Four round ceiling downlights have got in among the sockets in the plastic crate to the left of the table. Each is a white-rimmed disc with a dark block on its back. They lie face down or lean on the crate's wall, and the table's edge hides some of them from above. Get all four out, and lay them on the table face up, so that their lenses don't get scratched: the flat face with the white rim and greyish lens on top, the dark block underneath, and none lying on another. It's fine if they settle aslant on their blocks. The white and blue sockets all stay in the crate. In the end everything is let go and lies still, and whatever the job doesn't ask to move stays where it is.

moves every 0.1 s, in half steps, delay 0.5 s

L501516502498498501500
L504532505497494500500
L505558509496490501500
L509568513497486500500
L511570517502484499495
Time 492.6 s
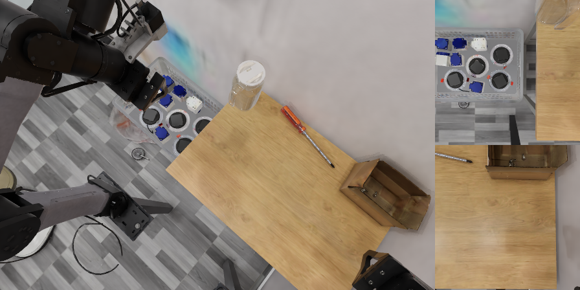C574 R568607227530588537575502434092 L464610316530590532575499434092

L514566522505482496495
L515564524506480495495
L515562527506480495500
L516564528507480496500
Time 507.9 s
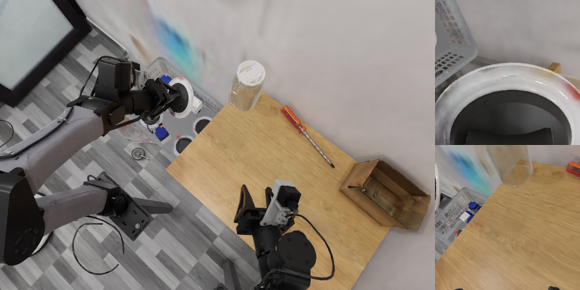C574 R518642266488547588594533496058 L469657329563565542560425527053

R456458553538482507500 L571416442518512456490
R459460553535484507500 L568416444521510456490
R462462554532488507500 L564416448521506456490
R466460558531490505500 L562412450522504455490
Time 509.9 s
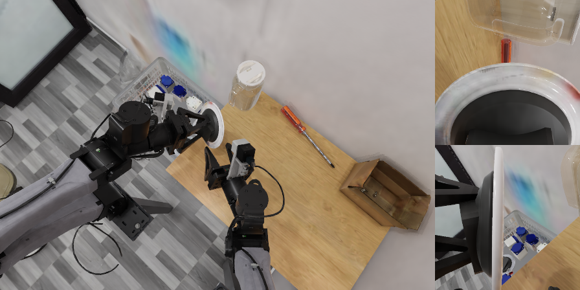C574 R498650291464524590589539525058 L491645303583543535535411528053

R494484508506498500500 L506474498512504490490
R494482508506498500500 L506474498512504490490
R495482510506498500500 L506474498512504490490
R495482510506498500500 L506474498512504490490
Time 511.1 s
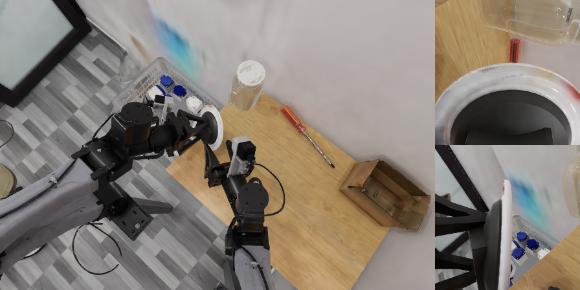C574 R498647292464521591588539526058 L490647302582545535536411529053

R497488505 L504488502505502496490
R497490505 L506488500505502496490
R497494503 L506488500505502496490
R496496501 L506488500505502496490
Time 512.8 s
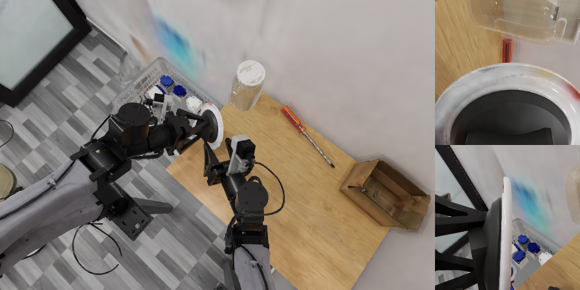C574 R498646293464520591588538527058 L491645303583542536534410527053

R507488496501494507466 L506488500505502496490
R507488496500496506460 L506488500505502496490
R507490496501498504476 L506488500505502496490
R507492496501500502490 L504488502505502496490
R509494498500500500490 L504490502
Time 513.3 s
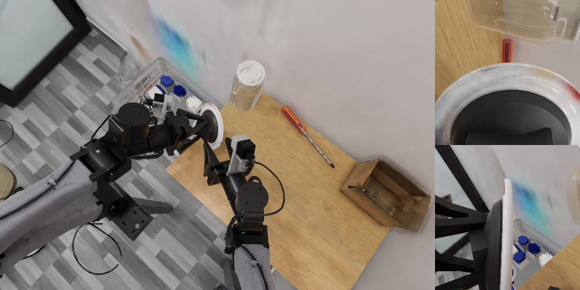C574 R497646293463519591588539527042 L491645303583542536534410527053

R507494499500500500490 L504490502
R506494498 L504490499
R506494498 L504490499
R509494498 L504490499505502496535
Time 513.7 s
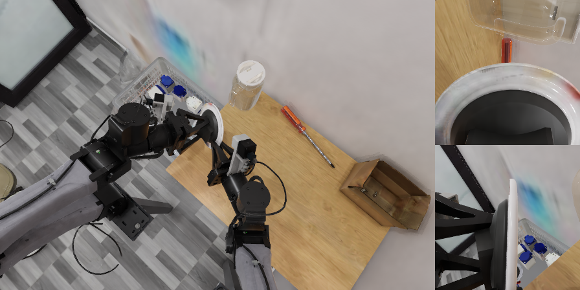C574 R497645293460519590586541530011 L491645303583542536534410527053

R506494498 L503490500505502496535
R506494498 L503492500503502497528
R509494498
R509494498 L502500496
R509494498
R521492503503500492490 L488494492
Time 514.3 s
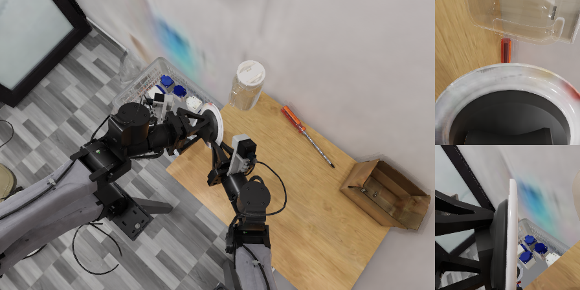C574 R497645293460518590586541530011 L491644303584540536533409526086

R535490507507500484490 L476488487
R538492507512496468490 L451482479
R532496504516494454490 L433490468495504507500
R517504499517490446490 L430522476494508518500
R510510494519488442490 L436550484492512528500
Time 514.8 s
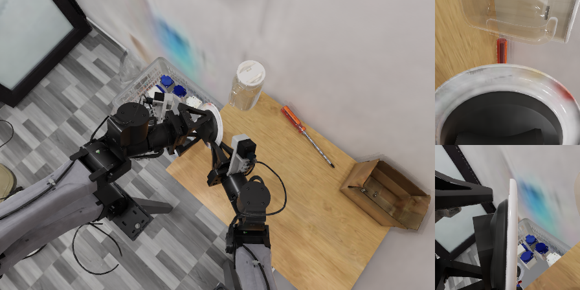C574 R497645293459519590586541530011 L491643303584540537532409525087

R508510491520488441490 L449572499493516535500
R509510489520490441490 L463580506494518536500
R508514488520490441490 L471576512499520535500
R508518485519490439490 L472568516504520533500
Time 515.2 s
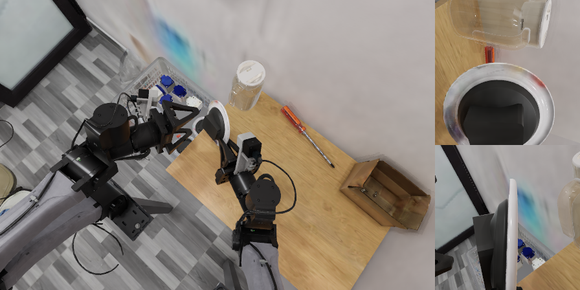C574 R502645294461519590591525534011 L481636303583534544528406520087

R510520484519490439490 L468562522507520530495
R510524481518490440490 L468560524507518530495
R510528478515492440490 L469558529509518529500
R509530477515490440490 L470554533512518529500
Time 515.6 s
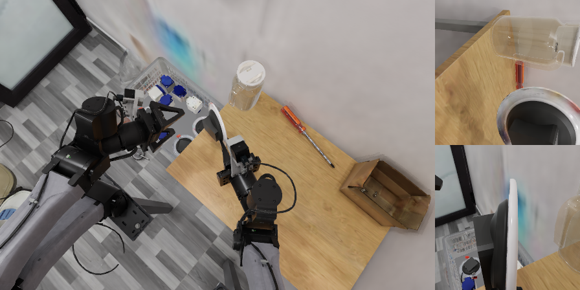C574 R502645294460520590592501540011 L473647307577547543542412522087

R509528477515490440490 L468548543516516528500
R509528477515490440490 L466546550517514530500
R509528477515492440490 L464548557519512531500
R510526475516492442490 L463550558517512533500
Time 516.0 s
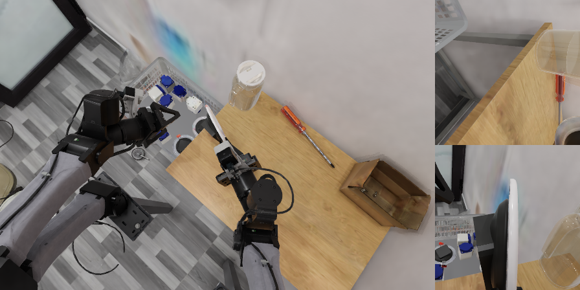C574 R502646293461521590584469544011 L465662312568563538560423521082

R512524477516492442490 L461552559516514531495
R513522478518492440490 L458554559514514532495
R514520480519492439490 L457556560513514531500
R514520480518492440490 L457558558510516531500
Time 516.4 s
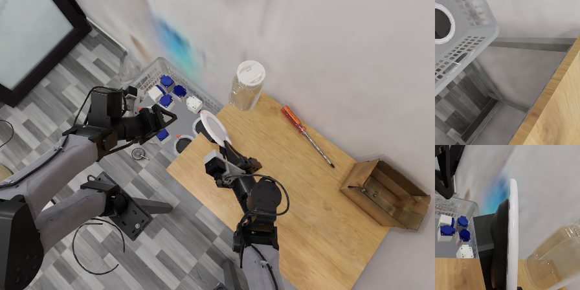C574 R502648292461522589572446545011 L461672316562570537570430515082

R514520480518492440490 L459560556507516530500
R516522481519492439490 L457562555506516529500
R516530481518492440490 L458564552503518529500
R516536481519492439490 L455566549502518530500
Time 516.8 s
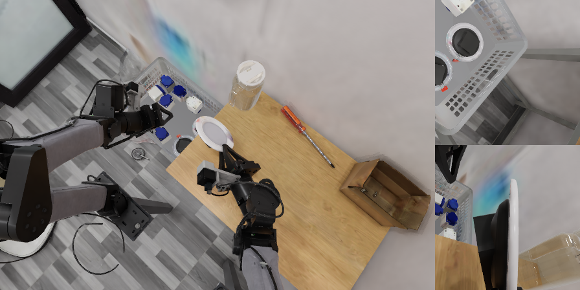C574 R502651290461525589549424543011 L454683324551577537581442508078

R515552484519492439490 L455568546499520530500
R517568489518492440490 L455570543496520529500
R515572490512496456490 L454574539492520528500
R515560490509500471490 L453576535489520528500
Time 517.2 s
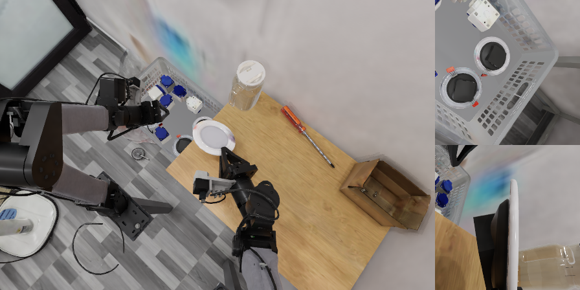C574 R502653289461527588524411538011 L448693332543583536589454500078

R513540491509502482490 L454580529486522527500
R513526494509504489490 L456582522482522528500
R513518494508504491490 L456586514478522527500
R513518491505504493490 L454588505472522526500
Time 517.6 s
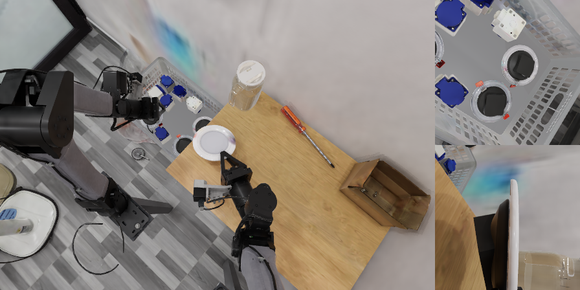C574 R502660288462530587501405532011 L442701340535587534593465493078

R512514490503504495531 L452592499470522526500
R511512488502504496531 L452592493468522527500
R511514485499504496522 L454594489467522526500
R513520484495504497500 L454594486464522525500
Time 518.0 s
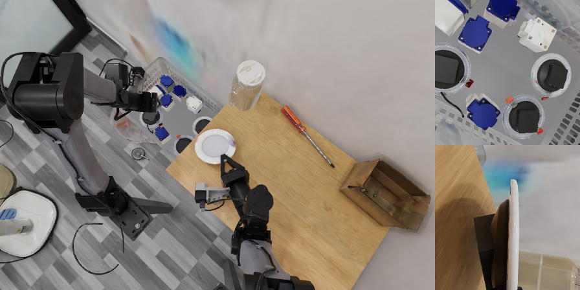C574 R502667288463530588493405529011 L435712351526591533596479482078

R515522471495504497500 L454594484464522525500
R519522463493504498500 L453596479464520525500
R523520446493504498500 L458600473464518523500
R525512437495502497500 L461604467463516521500
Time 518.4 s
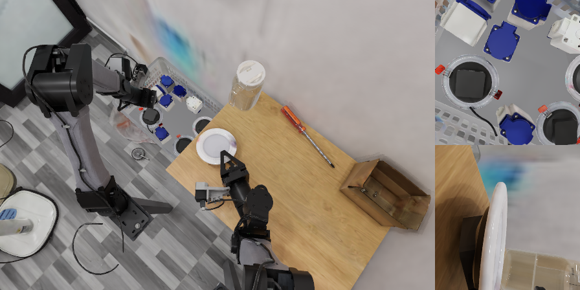C574 R502666289463527589492404525041 L429723360517595527596491473078

R521484438 L474610457466512516500
R516456447 L483610449469508510500
R507462462 L491586440470504505500
R502474469494498500500 L495558441473502502500
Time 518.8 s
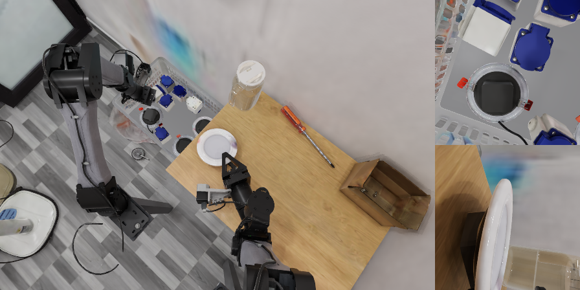C574 R504668287464528589492404527041 L423732367509597523594500466078

R498492470484498500500 L496534449477502501500
R498490473483500501500 L495524454480500501500
R499498477486500502500 L495524454480500501500
R501504483484500500500 L495524454480500501500
